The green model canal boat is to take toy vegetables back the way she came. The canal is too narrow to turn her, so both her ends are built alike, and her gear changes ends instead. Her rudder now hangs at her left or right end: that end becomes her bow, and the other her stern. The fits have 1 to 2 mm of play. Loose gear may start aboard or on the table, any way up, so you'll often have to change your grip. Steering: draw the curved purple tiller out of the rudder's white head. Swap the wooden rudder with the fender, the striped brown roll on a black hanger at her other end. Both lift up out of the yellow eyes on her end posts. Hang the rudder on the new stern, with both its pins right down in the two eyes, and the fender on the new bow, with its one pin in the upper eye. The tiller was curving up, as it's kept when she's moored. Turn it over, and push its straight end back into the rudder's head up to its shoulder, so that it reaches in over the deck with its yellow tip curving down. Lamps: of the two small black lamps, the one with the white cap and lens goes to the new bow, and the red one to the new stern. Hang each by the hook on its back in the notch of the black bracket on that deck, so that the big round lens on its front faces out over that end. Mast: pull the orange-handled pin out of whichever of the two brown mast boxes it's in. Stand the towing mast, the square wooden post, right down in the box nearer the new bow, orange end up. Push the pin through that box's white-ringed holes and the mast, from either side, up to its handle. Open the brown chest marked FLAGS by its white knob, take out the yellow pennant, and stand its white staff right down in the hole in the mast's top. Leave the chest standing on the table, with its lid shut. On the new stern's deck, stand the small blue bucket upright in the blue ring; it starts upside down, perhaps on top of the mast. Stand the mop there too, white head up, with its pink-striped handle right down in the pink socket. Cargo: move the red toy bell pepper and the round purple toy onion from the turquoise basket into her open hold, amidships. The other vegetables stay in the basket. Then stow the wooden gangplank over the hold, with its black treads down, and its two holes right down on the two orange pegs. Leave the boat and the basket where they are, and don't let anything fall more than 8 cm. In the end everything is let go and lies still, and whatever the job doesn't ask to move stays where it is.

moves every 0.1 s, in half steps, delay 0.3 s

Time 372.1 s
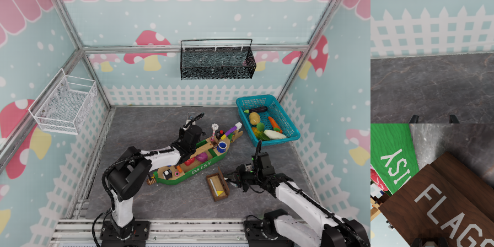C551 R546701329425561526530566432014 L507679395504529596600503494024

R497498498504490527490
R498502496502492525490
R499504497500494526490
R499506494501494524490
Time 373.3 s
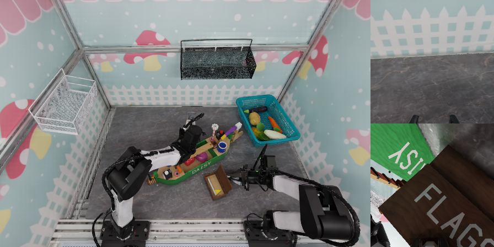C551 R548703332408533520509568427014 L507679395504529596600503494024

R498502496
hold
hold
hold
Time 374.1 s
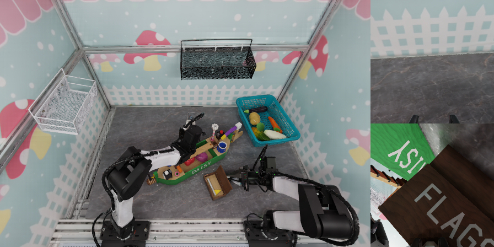C551 R547703331407531520508569428014 L507679395504529596600503494024

R501500498499500497519
R502494504
R501492506507500500500
R502492508508500498500
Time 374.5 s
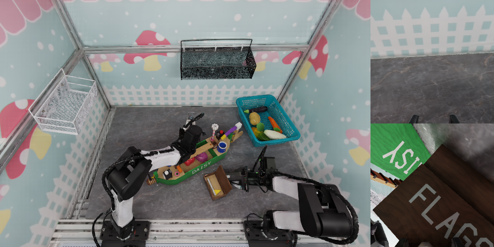C551 R547704330407532519508567426036 L507679395504529596600503494024

R505490508508500498500
R509490508506500499500
R513490506
R514488507
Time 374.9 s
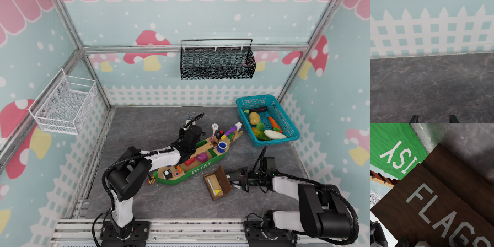C551 R547704330407532519509567427036 L507679395504529596600503494024

R518486505
R519486503
R523484498
R525482495
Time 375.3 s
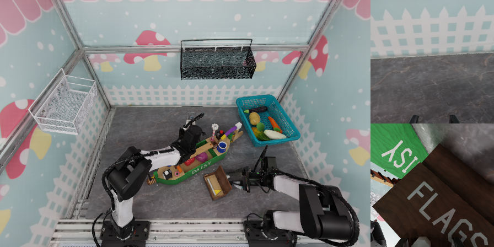C551 R549704330408534519510568427036 L507679395504529596600503494024

R528478490499496504500
R530474486499494504500
R515448484506484494500
R499424483511476483500
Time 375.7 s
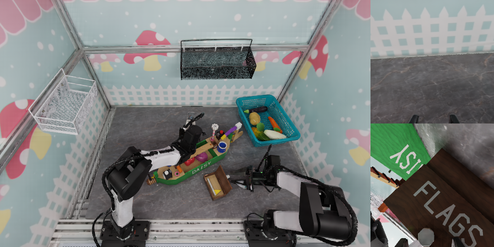C551 R553703330409535520510569428036 L507679395504529596600503494024

R484416477516470472500
R479420470516468465500
R478442464511470462500
R481458466509474461500
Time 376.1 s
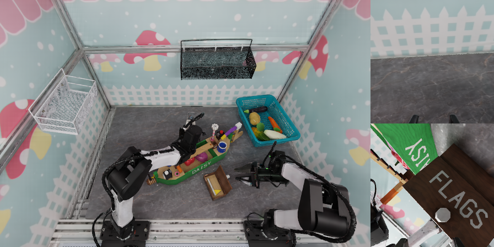C551 R556694332410539518519574435036 L507679395504529596600503494024

R481474471510476459500
R484484477513476458500
R485494486516478458500
R487500494518480457500
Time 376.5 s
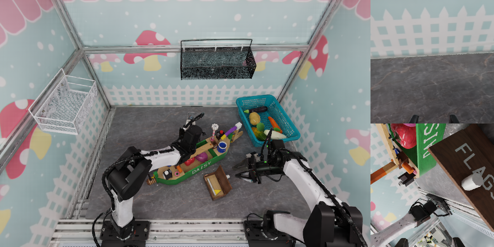C551 R552683328416553508543576451036 L507679395504529596600503494024

R488504497521480457500
R489502502523480458500
R490502505526482457500
R488502507526482457500
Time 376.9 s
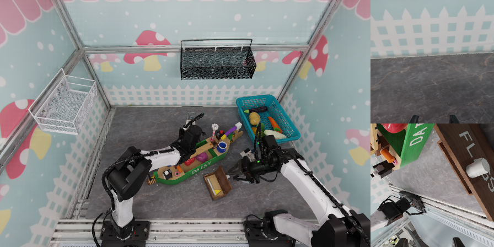C551 R548682324427569501565569467036 L507679395504529596600503494024

R487504508526484457500
R488504511527484458500
R489512514527484458500
R489516514528484456500
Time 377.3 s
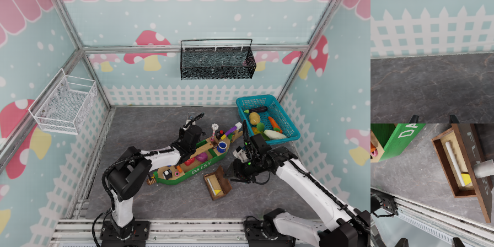C551 R544683321444583500583555491036 L507679395504529596600503494024

R488526518530484458500
R485530519531484460500
R486536522531486463500
R481538526532488469500
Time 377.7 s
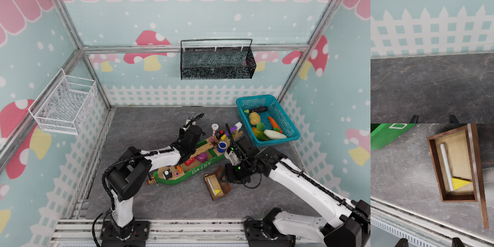C551 R541685320460591502591540509036 L507679395504529596600503494024

R483546527532490473500
R486556525529492474500
R493544522522498481500
R490538522520498484500
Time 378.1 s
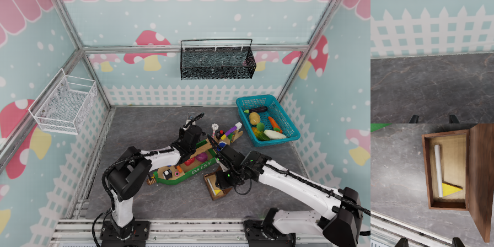C551 R537692319477597510594519528036 L507679395504529596600503494024

R490534522519498489500
R490532520517498489500
R492532516514500490500
R492526519514502493500
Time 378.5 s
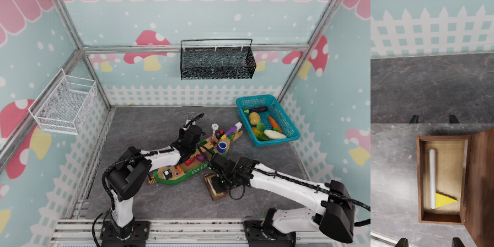C551 R537698319485598515594509534036 L507679395504529596600503494024

R494526517513502494500
R495524516510502495500
R495522518509502497500
R495522518509504497500
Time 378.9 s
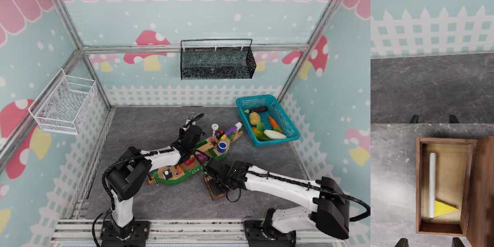C551 R536702319489598519593503537036 L507679395504529596600503494024

R498524518508504498500
R499518516507504497500
R497512515507504497500
R497506515507504497500
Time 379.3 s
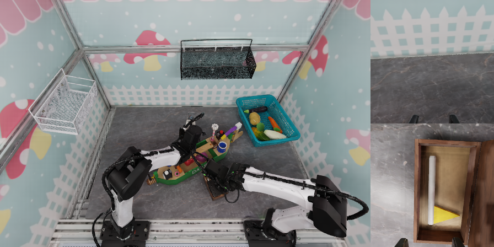C551 R535705320490597520593502537036 L507679395504529596600503494024

R498504513507504497500
R498504513507504497500
R498504513506504499500
R498504511506504499500
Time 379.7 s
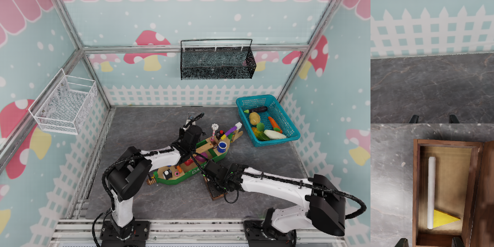C551 R535706320490597520593501537036 L507679395504529596600503494024

R499500509
R499500504
hold
hold
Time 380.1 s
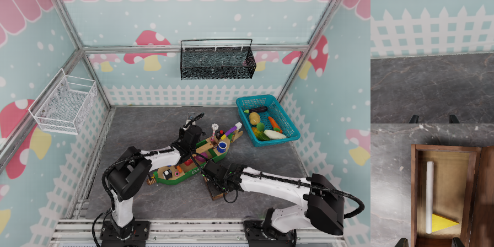C551 R535707322491597523593500537036 L507679395504529596600503494024

hold
hold
R498522503496500502481
R497538508496500502481
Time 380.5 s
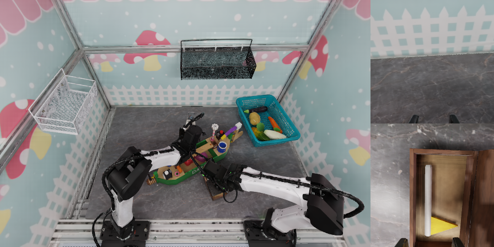C551 R535707322492597524593499536036 L507679395504529596600503494024

R497544508495500504489
R496540507497500505500
R491532511497500508500
R489528510498498506500
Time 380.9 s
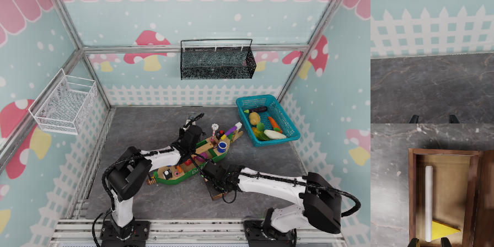C551 R535710322492597523593499536018 L507679395504529596600503494024

R491520506497498505500
R494516506497498505500
R497516505
R499520504
